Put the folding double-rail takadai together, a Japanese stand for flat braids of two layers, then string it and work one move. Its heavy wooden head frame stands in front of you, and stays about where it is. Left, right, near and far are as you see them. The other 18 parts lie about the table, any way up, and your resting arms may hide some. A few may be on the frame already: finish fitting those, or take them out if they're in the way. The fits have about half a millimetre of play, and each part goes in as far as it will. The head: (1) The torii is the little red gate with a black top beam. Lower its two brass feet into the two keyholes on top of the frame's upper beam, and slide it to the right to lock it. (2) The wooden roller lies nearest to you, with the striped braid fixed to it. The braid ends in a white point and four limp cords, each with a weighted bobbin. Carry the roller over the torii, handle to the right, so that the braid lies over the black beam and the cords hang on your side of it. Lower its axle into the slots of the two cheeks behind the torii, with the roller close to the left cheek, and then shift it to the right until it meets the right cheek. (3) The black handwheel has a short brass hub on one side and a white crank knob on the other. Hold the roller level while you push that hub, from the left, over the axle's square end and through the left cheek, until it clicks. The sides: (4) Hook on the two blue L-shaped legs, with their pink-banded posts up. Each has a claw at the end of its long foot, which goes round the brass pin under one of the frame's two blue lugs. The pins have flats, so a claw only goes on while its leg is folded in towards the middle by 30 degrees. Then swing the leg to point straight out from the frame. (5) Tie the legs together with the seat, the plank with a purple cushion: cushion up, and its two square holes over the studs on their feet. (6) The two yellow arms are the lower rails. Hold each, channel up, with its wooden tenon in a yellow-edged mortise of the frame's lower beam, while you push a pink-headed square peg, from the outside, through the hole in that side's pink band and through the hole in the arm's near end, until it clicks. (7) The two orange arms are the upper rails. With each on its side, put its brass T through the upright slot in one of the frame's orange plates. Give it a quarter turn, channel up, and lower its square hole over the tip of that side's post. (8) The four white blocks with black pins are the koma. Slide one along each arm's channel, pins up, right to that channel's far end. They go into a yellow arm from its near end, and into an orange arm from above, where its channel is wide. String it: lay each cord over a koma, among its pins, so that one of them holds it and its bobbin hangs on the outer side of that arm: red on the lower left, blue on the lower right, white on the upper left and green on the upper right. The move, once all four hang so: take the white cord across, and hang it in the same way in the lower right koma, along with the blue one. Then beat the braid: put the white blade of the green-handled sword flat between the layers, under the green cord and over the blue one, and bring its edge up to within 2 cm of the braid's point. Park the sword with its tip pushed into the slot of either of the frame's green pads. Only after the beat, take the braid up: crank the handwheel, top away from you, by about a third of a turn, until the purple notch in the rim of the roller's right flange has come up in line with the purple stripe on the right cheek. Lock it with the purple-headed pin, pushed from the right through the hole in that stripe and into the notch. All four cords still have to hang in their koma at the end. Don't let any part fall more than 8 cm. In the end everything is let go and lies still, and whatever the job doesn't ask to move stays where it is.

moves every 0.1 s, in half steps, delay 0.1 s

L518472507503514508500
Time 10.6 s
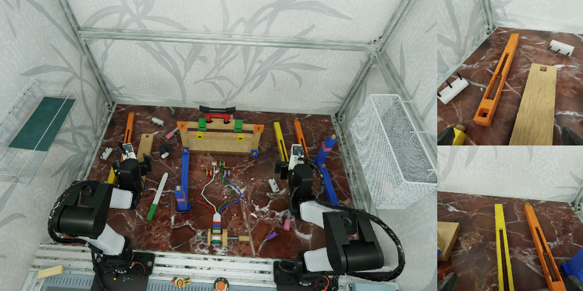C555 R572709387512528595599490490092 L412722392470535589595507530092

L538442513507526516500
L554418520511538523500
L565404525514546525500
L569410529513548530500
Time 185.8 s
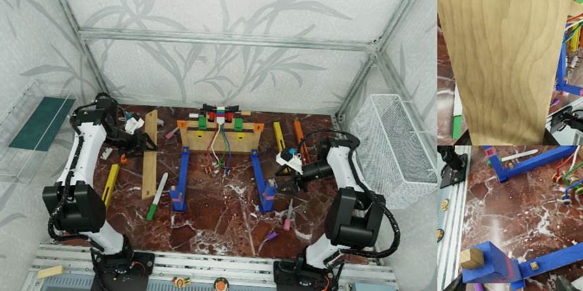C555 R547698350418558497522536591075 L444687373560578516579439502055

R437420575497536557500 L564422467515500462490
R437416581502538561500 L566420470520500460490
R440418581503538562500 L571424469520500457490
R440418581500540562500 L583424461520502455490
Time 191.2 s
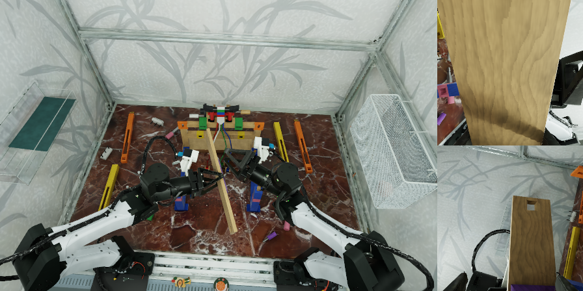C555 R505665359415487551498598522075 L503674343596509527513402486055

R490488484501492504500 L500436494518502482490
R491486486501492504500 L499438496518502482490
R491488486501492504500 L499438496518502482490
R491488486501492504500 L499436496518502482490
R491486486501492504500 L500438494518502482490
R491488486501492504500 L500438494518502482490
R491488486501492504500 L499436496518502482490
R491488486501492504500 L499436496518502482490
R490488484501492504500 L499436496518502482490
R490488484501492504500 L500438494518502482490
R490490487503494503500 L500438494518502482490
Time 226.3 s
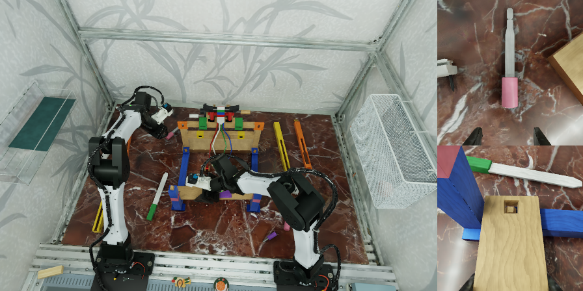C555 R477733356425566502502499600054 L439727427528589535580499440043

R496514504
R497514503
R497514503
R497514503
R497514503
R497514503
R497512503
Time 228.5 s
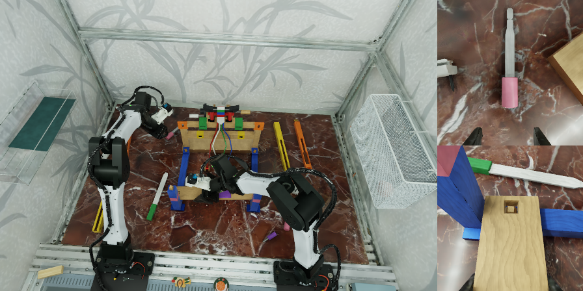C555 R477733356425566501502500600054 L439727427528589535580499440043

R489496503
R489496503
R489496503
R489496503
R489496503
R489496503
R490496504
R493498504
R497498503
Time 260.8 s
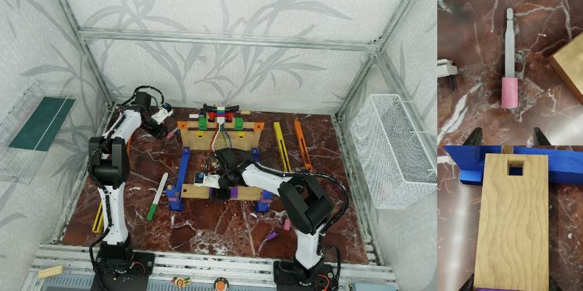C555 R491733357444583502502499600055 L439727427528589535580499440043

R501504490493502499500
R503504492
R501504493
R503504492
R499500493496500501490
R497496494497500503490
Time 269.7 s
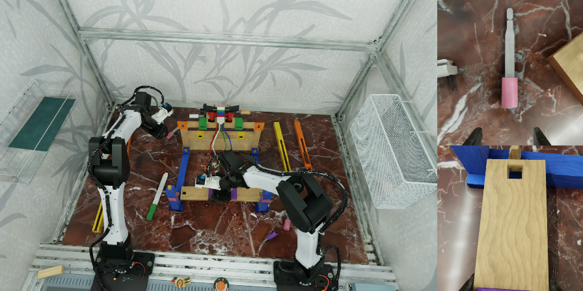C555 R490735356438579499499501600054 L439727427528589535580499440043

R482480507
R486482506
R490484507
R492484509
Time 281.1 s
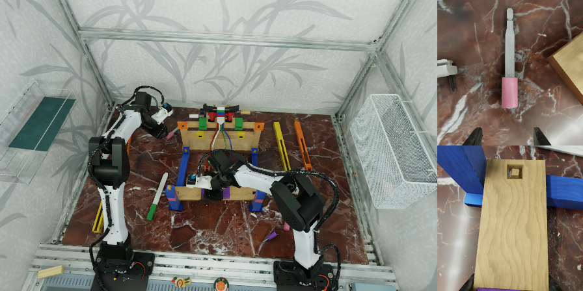C555 R483734356441581499499500600054 L439727427528589535580499440043

R518500496
R518500496
R518498496
R518498496
R518498496
R518500496
R518500496
R517500497
R514498497
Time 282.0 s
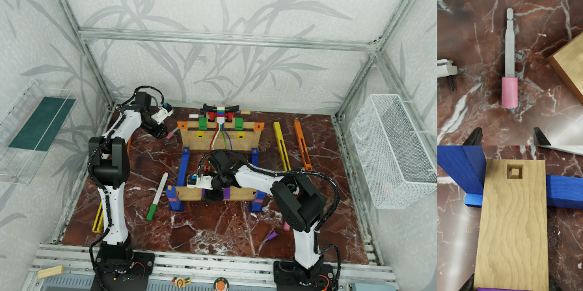C555 R483734356441581499499500600054 L439727427528589535580499440043

R514498497
R514498497
R514498497
R514498497
R514498497
R508498497
R504498499
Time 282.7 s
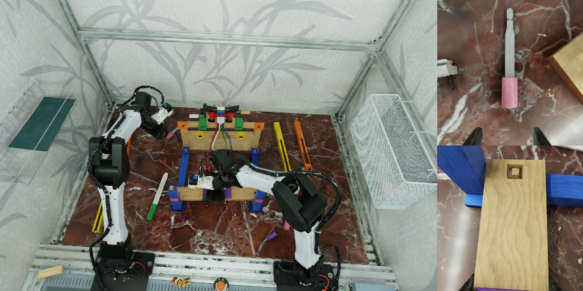C555 R485734355442581499499501600054 L439727427528589535580499440043

R500496500
R497494500
R496494501
R496494501
R496494501
R496494501
R496498501
R496502501
R497502503503500503490
R497504503503500506490
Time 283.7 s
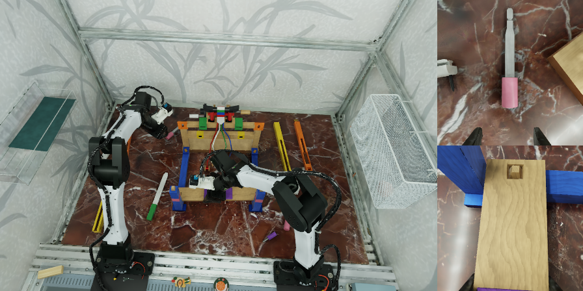C555 R486735355442582499499501600054 L439727427528589535580499440043

R494506503503500506490
R494504503503498508490
R494506503501498510490
R494506503501498510490
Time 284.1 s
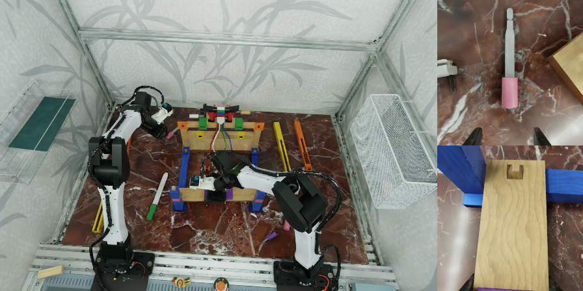C555 R486735355441581500499500600054 L439727427528589535580499440043

R494506503500498508490
R493508501499498507490
R493508501499498507490
R494506503499498507490
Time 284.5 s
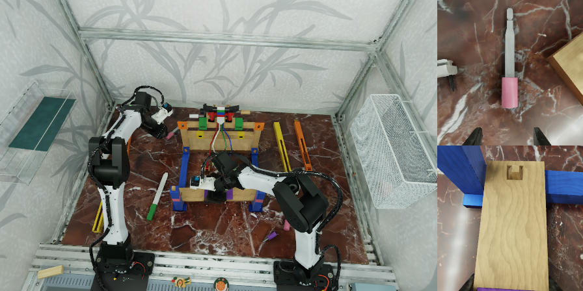C555 R486735355441580500499499600054 L439727427528589535580499440043

R494506503499498507490
R493506501500498506490
R493506501
R493506501
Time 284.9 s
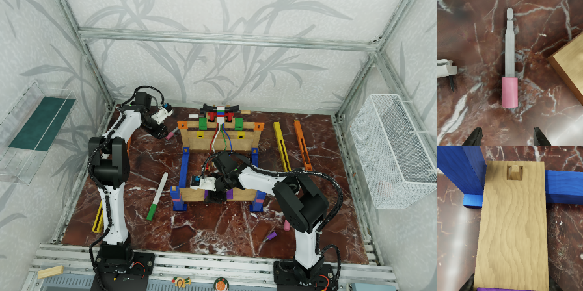C555 R486735355440580500499499600054 L439727427528589535580499440043

R493506501
R493506501
R493504501
R493504501
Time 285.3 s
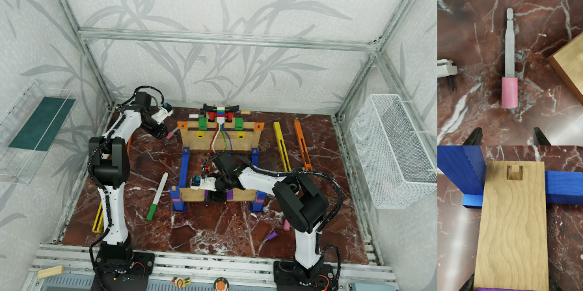C555 R486735355439580500499499600054 L439727427528589535580499440043

R493504501
R493504501
R493504501
R493504501
R493504501
R493504501
R496502501
R496502501
R496502501
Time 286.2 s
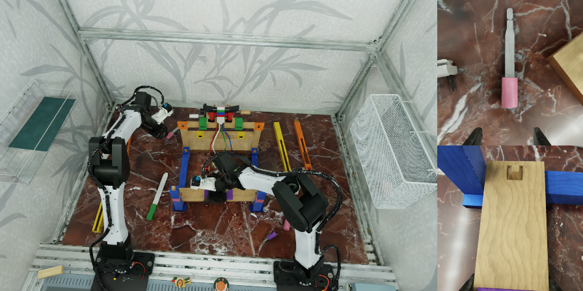C555 R486736355439579500499500600054 L439727427528589535580499440043

R496502501
R496502501
R496502501
R496502501
R499502501
R503502503501500501490
R506502503
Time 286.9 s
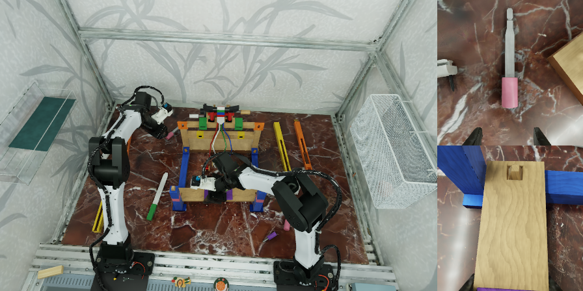C555 R486736355438579499499500600054 L439727427528589535580499440043

R506504500501500504490
R506504500
R507504499
R508504500501500501490
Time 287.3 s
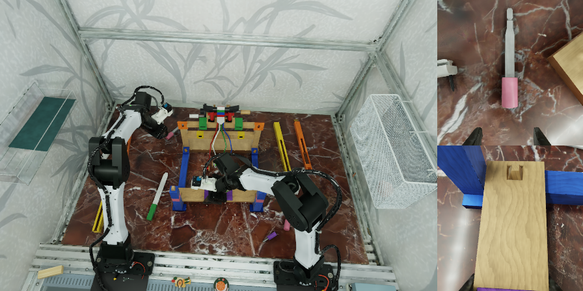C555 R486736355437577499499500600054 L439727427528589535580499440043

R510506499
R508506500
R508506500
R510506499
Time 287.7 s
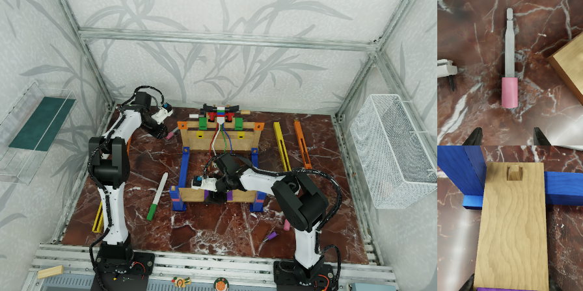C555 R486736355435576499499500600054 L439727427528589535580499440043

R508506500
R510506499
R510506499
R510506499
R510506499
R506494500500502500490
R501484501499504501490
R501484501499504501516
R503484503499504501516
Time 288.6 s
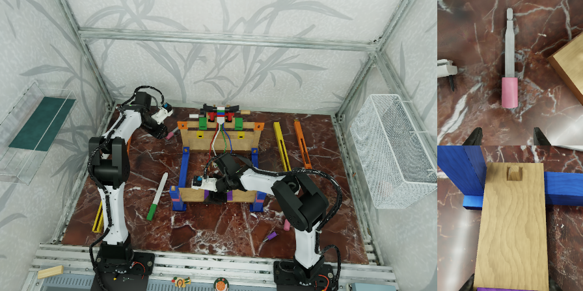C555 R486736355435576499499500600057 L439727427528589535580499440043

R503486503499504501512
R503486503
R501486501
R501486501
R501486501
R501486501
R501486501
R503486500
R503486500
R503486500
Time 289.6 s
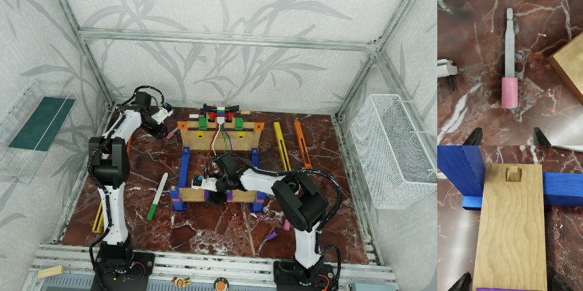C555 R486736356435576499500500600069 L439727427528589535580499440043

R503486500
R501486501
R503486500
R501488499
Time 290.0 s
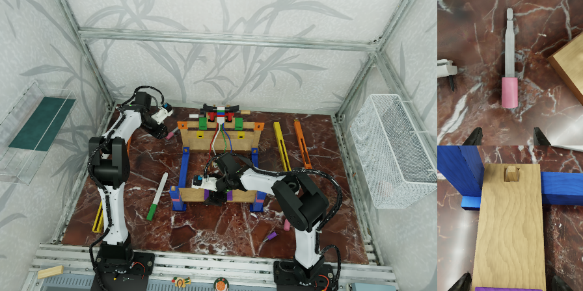C555 R486736356435576500500501600069 L439727427528589535580499440043

R501488499
R501490499
R501490499
R501490499
R501490499
R501490499
R501490499
R500494500
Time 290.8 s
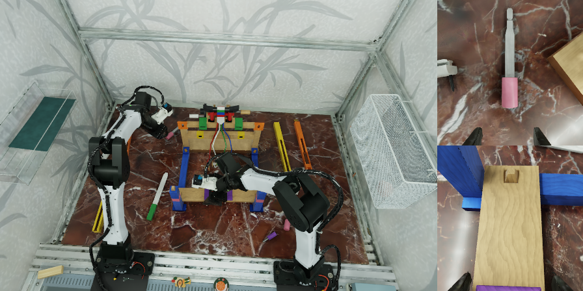C555 R486735356434576500501501600069 L439727427528589535580499440043

hold
hold
hold
L506518506506500497500
L511534511510500493500
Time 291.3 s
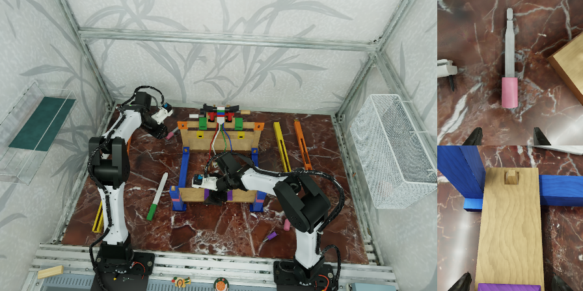C555 R486735356434576500501501600069 L439727427528589536580500440043

L516546515511502491500
L520540523514502489500
L519524530516500490500
L517526525511500491500
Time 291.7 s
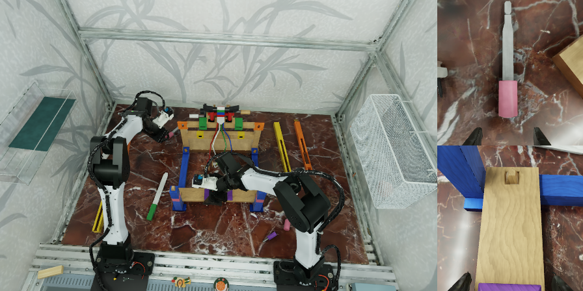C555 R486735356435576500501501600069 L440733428530587539579500439043

L517530520506500494500
L518534515503500494500
L516534510
L514532508
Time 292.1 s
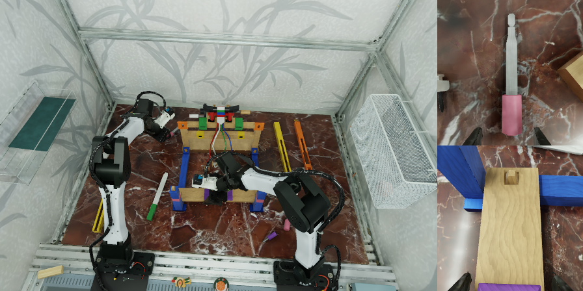C555 R486735356434575500501501600069 L442735431531585542579502439043

L513530507
L513532510
L514532508
L511526508
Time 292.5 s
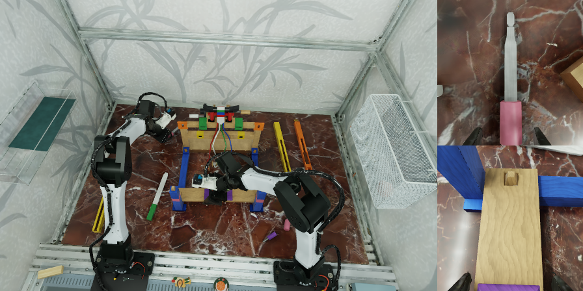C555 R486735356434575500501501600069 L442738431531585542579501439043

L510518507
L509512508
L509510508
L507510507
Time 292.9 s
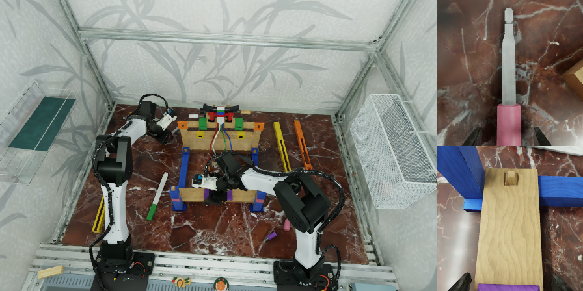C555 R486735356434575500501501600069 L443739431531585542579501439043

L507510507
L507510507
L509510506
L507510507
L507510507
L507510507
L507510507
L507510507
L507510504
L506504506
L504498504
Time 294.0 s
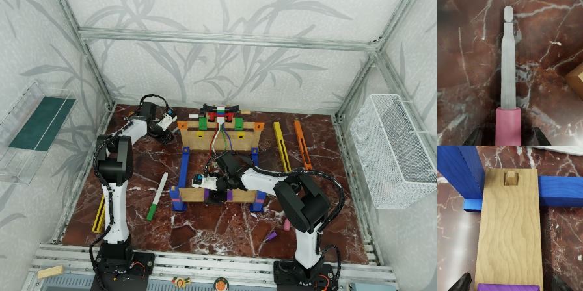C555 R486735356434575500501501600069 L443741432532585542579500439043

L503500503
hold
hold
R523480500500498500500 L501500501500500500460
R544460498501496499500 L501500501500500500460
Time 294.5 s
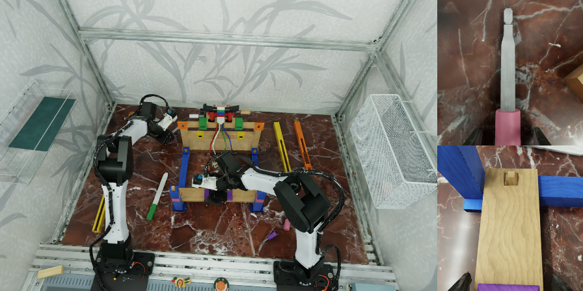C555 R486735356435576500501501600069 L443741432532585542580500439023

R544458498 L501500501499502499478
R545422500500504497500 L500468497499502499481
R547402498494510494500 L499434496499502499481
R552380501489522489500 L477414460494512506481
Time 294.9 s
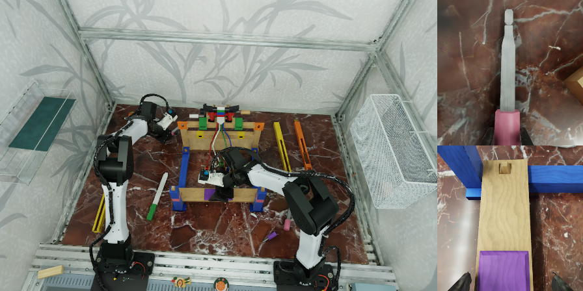C555 R493727357436577500504503600069 L444739432532585541579499439020

R558370504482534485500 L456402428493522510490
R559394494477536483500 L447408405490530513490
R561424484474536480500 L440416398493532513490
R562450477472534477500 L446438396490534513490
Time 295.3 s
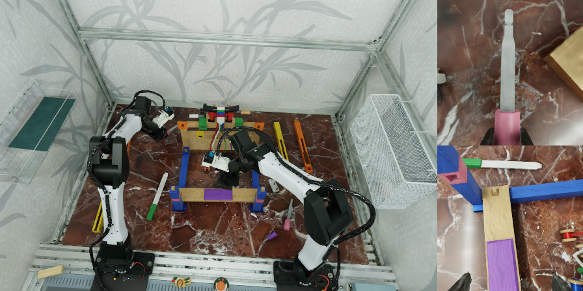C555 R498706360437578505519508598069 L438728425532588536573501432020

R551470480477526480500 L466466410487530510490
R548464483482526485500 L473474408486532509490
R551458483483526486500 L474472401486534506490
R552446484484530485500 L468464387486536506490
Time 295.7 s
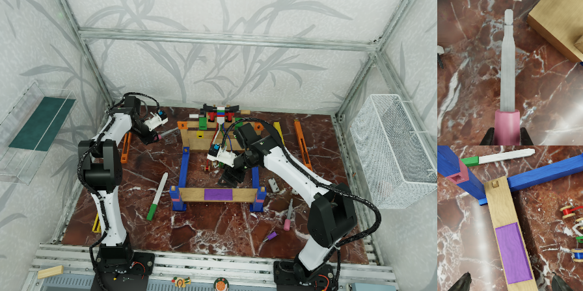C555 R504701359443582503532519593069 L433726414532591526564500423020

R544452487490524487500 L473460408490530504490
R544458481489524489500 L478462405493530501490
R551464477486526486500 L484468397492534500490
R555460479483530486500 L483474378489536497490
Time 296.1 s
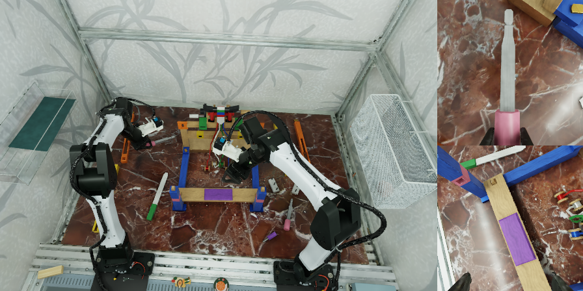C555 R509694358446584504543523587069 L428723403533593519553498415020

R547464481489524489500 L485472401492530497490
R548466477490524487500 L490472402494530494490
R552472473489526486500 L495476397494532492490
R556468471486530486500 L495478380493536490490
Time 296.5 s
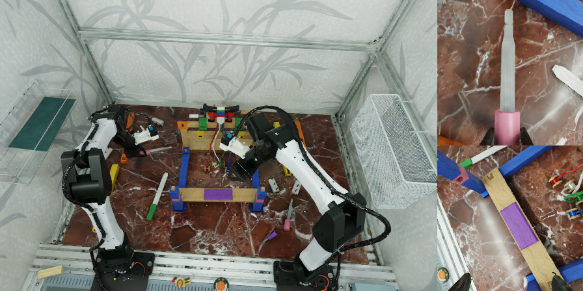C555 R514689356450587504554527580069 L425721391535593512541496409020

R548474477491524489500 L498478400494528492490
R551476474490526487500 L501478400497530489490
R554482469490526487500 L507480394499532484490
R561482467489530486500 L507484377497534483490
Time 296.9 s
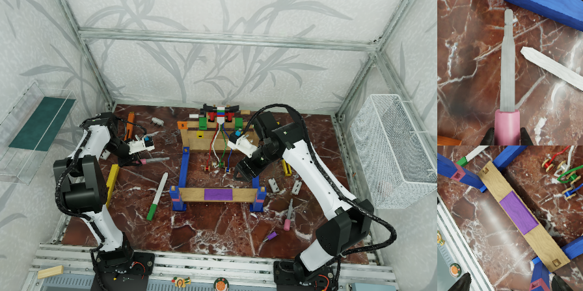C555 R520685353453588504564530571069 L423720380539592508529496404020

R549484473493524487500 L507482400497526486490
R554492466491526486474 L514480401500528483490
R561500462491530483474 L517482395501530482490
R565502460490532482485 L518486388498530479490
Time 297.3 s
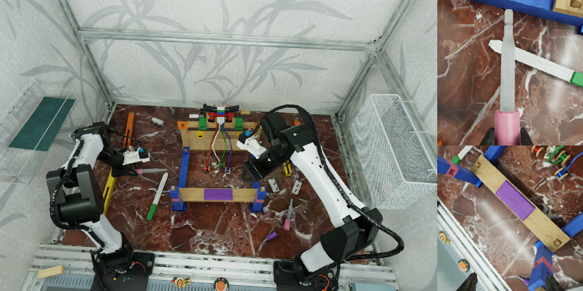C555 R526683350457590506573531560044 L423719369544590505517498402020

R575516450490538479500 L521482385500530477490
R579530446490540479500 L525482390501530476490
R571534452490534479500 L526484402498526479490
R569540456496534479500 L531484418497520480490
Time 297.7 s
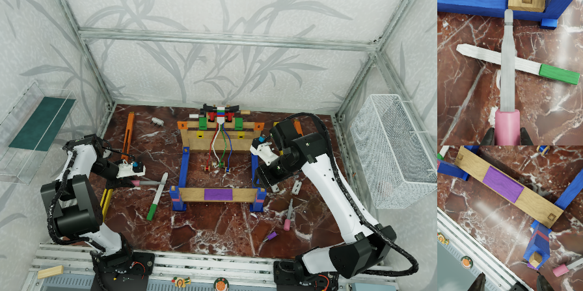C555 R535685342464593509585528545043 L423718356549587503505500400020

R566548459498536479500 L534484435496516482490
R565554460498534479500 L534486440494512483490
R564554467506536480500 L531486446491508486490
R561560476510536479500 L528486449491506486490
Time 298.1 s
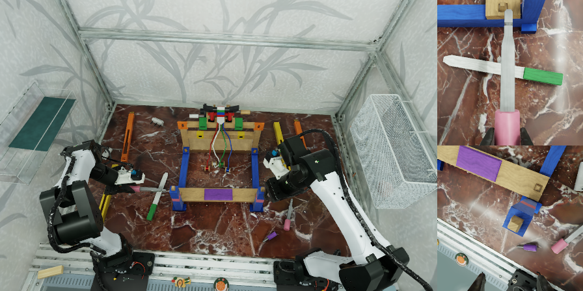C555 R543691334473595511592523530043 L424718353552585502499503400020

R558564476510536479500 L527486450490504487490
R556568480513538479500 L527488453489504486490
R555570484515538479500 L525488455487502487490
R549568487514536480500 L524488456487502487490
